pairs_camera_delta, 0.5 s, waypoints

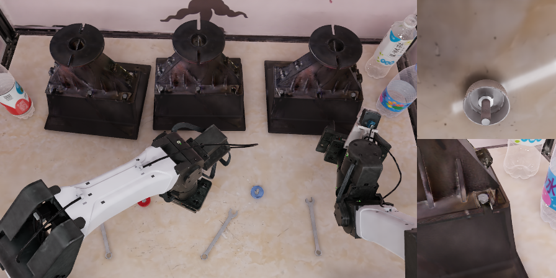R 328 -17 858, 28 -65 71, 95 27 -12, 93. L -50 131 836, 0 41 91, 90 39 -18, 35. Camera 873, 2 -43 -90

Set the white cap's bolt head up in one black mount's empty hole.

L: position x=+4 y=-5 z=+15 rotation rx=-0.2 ry=-0.3 rz=+0.0 grip=-1
